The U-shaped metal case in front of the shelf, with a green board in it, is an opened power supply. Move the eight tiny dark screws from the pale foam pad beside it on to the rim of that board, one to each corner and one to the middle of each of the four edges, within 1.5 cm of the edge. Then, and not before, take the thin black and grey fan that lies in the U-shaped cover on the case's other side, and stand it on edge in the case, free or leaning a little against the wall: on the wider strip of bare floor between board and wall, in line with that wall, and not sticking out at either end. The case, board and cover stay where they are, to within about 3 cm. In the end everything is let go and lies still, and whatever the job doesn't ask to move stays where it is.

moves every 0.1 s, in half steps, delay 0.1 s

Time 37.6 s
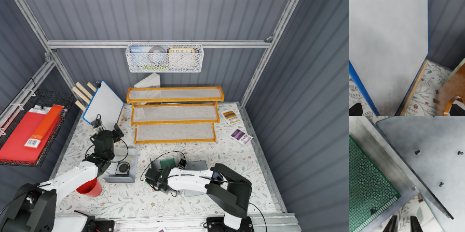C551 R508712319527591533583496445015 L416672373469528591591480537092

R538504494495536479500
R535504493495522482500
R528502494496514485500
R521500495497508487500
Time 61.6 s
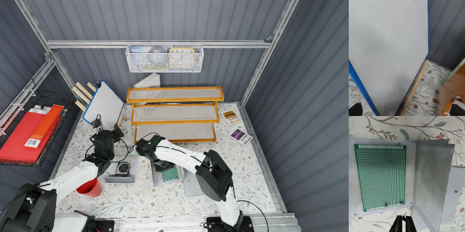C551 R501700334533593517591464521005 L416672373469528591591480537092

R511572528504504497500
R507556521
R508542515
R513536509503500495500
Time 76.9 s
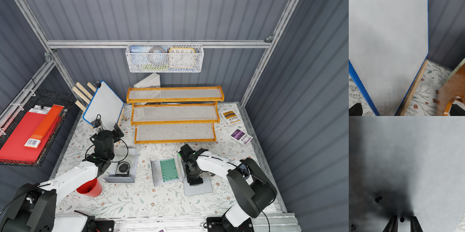C551 R526716321495600494516495401012 L416672373469528591591480537092

R495506506499500502495
R495506506499500502495
R496504504499500502495
R496504500499498502495
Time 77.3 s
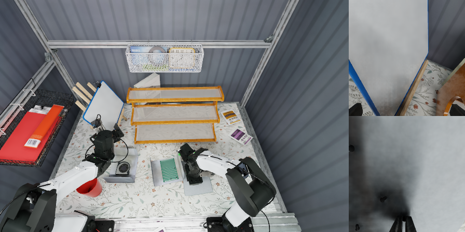C551 R525717322495600495516496401003 L416672373469528591591480537092

R496504500
R496504500
R497504501
R501492503500498500507
R503480504501496498500
R506460510503476490500
R508440515504456482500
R506416519503432475500
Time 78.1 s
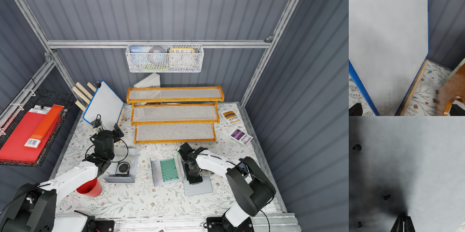C551 R525713324497600496522497402003 L416672373469528591591480537092

R509408513498416468500
R509410504494408463500
R513416502489404459500
R509424504488402456500
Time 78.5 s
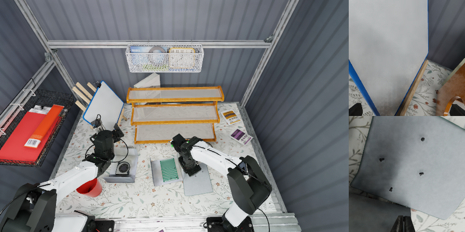C551 R521700330509600501558496418003 L416672373469528591591480537092

R502428510488402456500
R489438522489402459500
R478444531491402460500
R467458544491402460500
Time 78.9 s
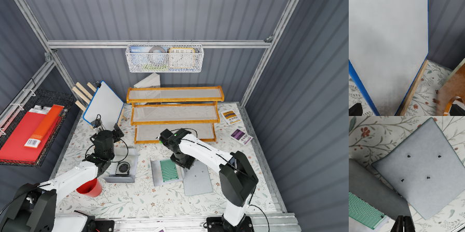C551 R515692335524597506587482453003 L416672373469528591591480537092

R456470552491400460500
R456488548490402462500
R457498541488404465500
R463534538489430477500
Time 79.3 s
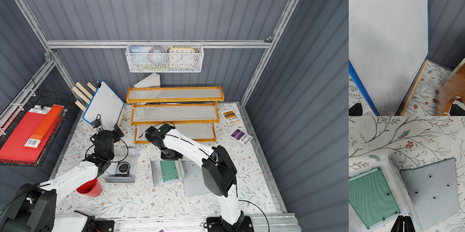C551 R505692344533593516594467497003 L416672373469528591591480537092

R463564540491454487500
R473582536495476493500
R480584532498486499500
R488560528503492504500
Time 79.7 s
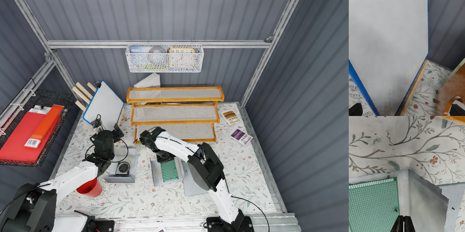C551 R500706348536592516591462516003 L416672373469528591591480537092

R497542521504494504500
R502530519505496503500
R504526515
R504518511
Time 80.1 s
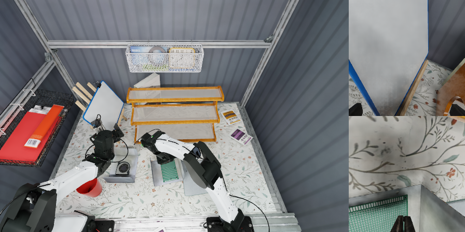C551 R500712350534592518591463517003 L416672373469528591591480537092

R503508508
R504500506
R504498506
R505496503
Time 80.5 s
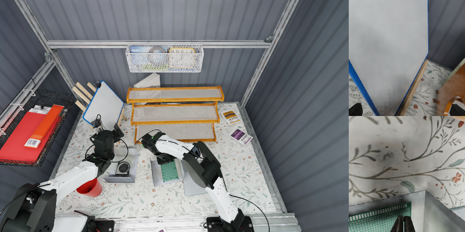C551 R500714350533593518592464517003 L416672373469528591591480537092

R505496503
R505498503
R504498502
R504498500
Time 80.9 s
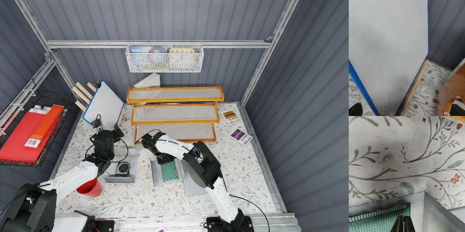C551 R500713351534592519591463518003 L416672373469528591591480537092

hold
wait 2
R502506496496500498500
R502512496
R502512496
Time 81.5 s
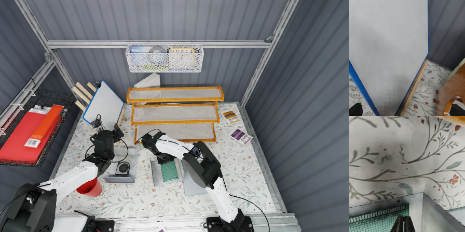C551 R500714351534592519591463518003 L416672373469528591591480537092

R502510496
R501504498496500498514
R499504497498500499506
R499504497
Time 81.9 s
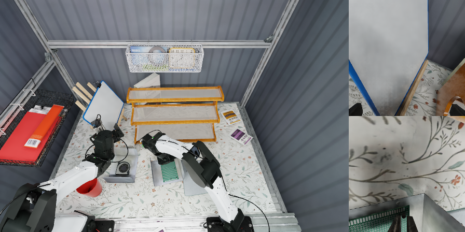C551 R501715351535592519591462518013 L416672373469528591591480537092

hold
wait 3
R495492497
R491482496
R490446488
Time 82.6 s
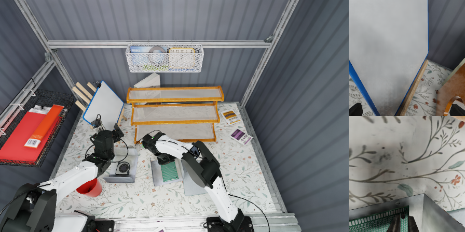C551 R501715350536592518590461519009 L416672373469528591591480537092

R491412487
R494372472496502504500
R497342456494502508500
R531344433487492522500
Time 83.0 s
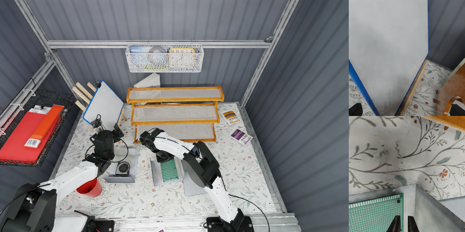C551 R500704349537592516590461520009 L416672373469528591591480537092

R566358412480482532500
R604416402476472539508
R612472413475466546508
R593542434481462547505
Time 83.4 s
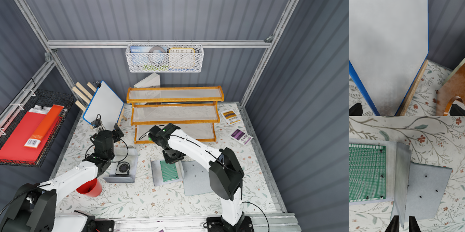C551 R516688334523597507592476531016 L416672373469528591591480537092

R559582458489460550500
R526596484499462547500
R508594502506464541500
R494568521514472536500
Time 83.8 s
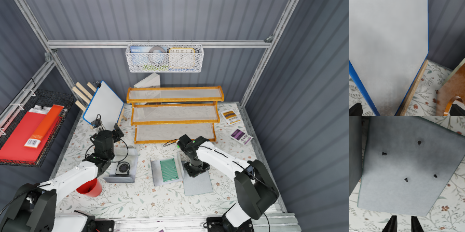C551 R532705324510599496589493544016 L416672373469528591591480537092

R490550529519478529500
R485528535521484521500
R483520530519490516500
R482506527518494513500
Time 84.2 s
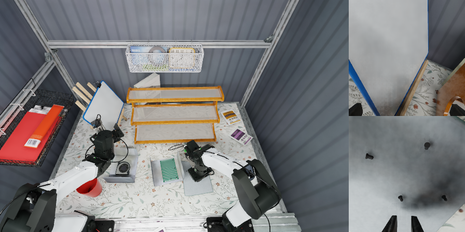C551 R534714325504600499586497551016 L416672373469528591591480537092

R485500522513496511500
R486496515511498510500
R488494512509498509500
R488494510506498510500
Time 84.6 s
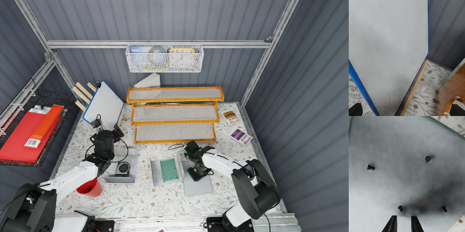C551 R533715327502600502586497552016 L416672373469528591591480537092

R489494508505498509500
R492492507505500507500
R491492505504500506500
R494492504504500504500
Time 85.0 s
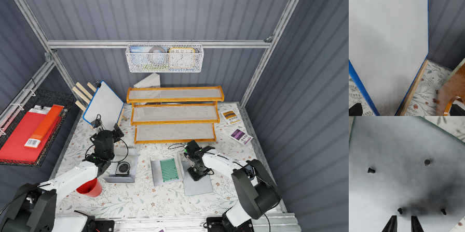C551 R532714327500600503585498552016 L416672373469528591591480537092

R495494502
hold
hold
hold
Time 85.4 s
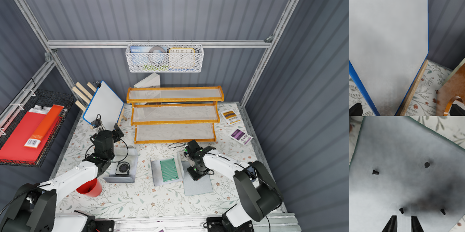C551 R532714328499600505585499552016 L416672373469528591591480537092

hold
R497510501495500497500
R494520504491498496500
R494524504489498495500
R496524504489500495500
R495512506495500497500
R494508508
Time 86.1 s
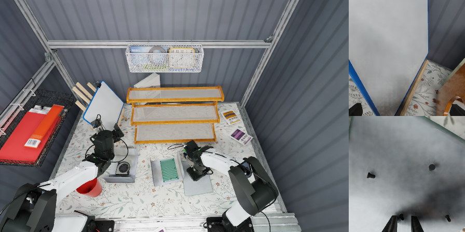C551 R532716327501600500585499552016 L416672373469528591591480537092

R494508508
R494508508
R494508508
R494508508
R494506508
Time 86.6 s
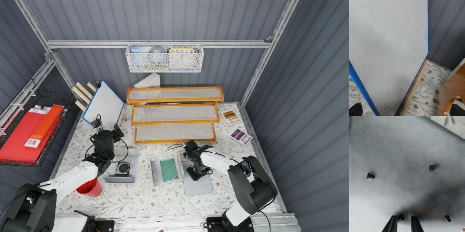C551 R532716327502600499585499552016 L416672373469528591591480537092

R495506506
R495508506
R494508508
R491500509505498503500
R488492512509498504500
R488494512507498504500
R487496513507498504500
R487502513504498502500
R487508513
R487508513
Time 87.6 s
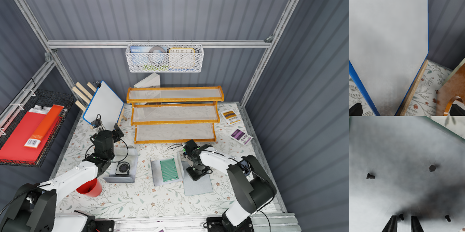C551 R532716327502600498585499552016 L416672373469528591591480537092

R487508513
R487508513
R487508513
R487508513
R488508512
R487508513
R487508513
R488496510507498504500
R491486509513498506500
R491486509513498506500
R492486507510498507500
R496492503505500503500
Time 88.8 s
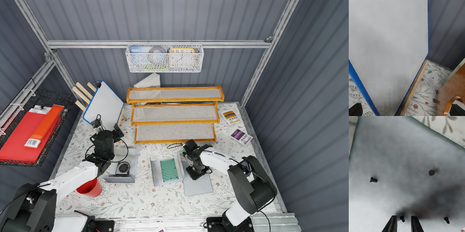C551 R531715329500600502585499552016 L416672373469528591591480537092

R500498496
R503502495498500499500
R503504495
R504508493495498497500
R504510493495500497500
R504512493494500495500
R503508495496500496500
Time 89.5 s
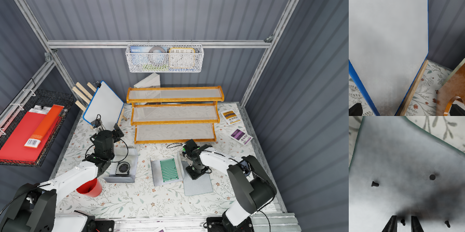C551 R530716329500600501585499553016 L416672373469528591591480537092

R502508496
R502508496
R502508496
R502508496
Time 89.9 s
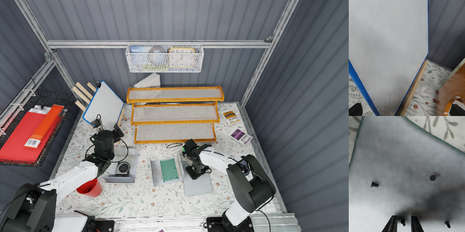C551 R530716329501600500585499553016 L416672373469528591591480537092

R502508496
R502508496
R502508496
R502508496
R502508496
R502508496
R503508495497498496495
R503508495497498496495
R503508495497498496495
R503508495496500498495
R503508495496500498495
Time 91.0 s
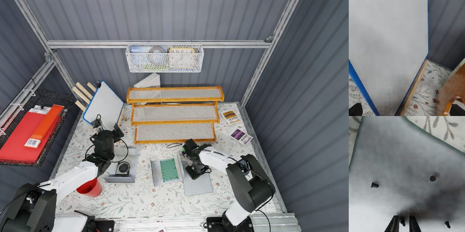C551 R530716329501600500585499553010 L416672373469528591591480537092

R503510495497500496495
R503510495496500498495
R504510493
R504510493
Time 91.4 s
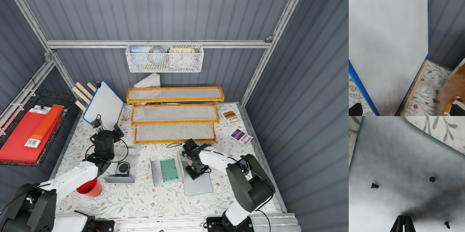C551 R530716329501600500585499552004 L416672373469528591591480537092

R504508493
R504508493496500498507
R504498493
R504484493
R490450502501508498500
R477414511503516499500
R460374523506524501500
R455348523508532502500
R444352523509540500500
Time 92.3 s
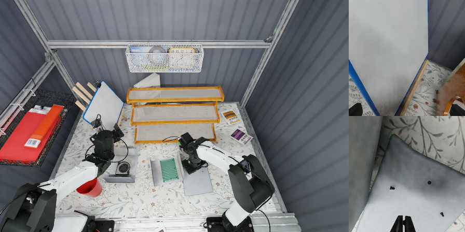C551 R522701336498600505589500546004 L416672373469528591591480537092

R434366521507546499500
R416436525504548497500
R404506531500550496500
R424582527495538493500
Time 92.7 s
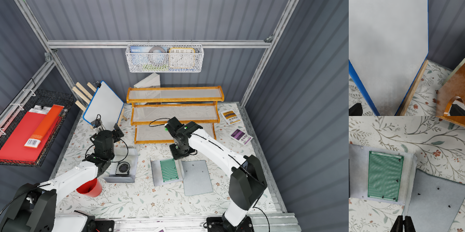C551 R505686343494599512595502530004 L416672373469528591591480537092

R438614532496524494500
R457608537504516497500
R463596538506510501500
R476570531508508502500
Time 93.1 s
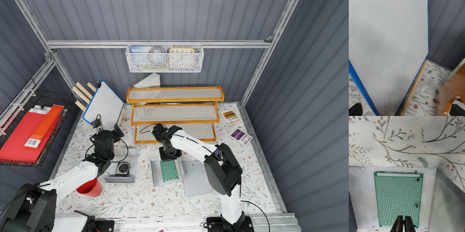C551 R496705346498600507598500521004 L416672373469528591591480537092

R484552523508504502500
R492538516507504499500
R496534512505502498500
R501524507
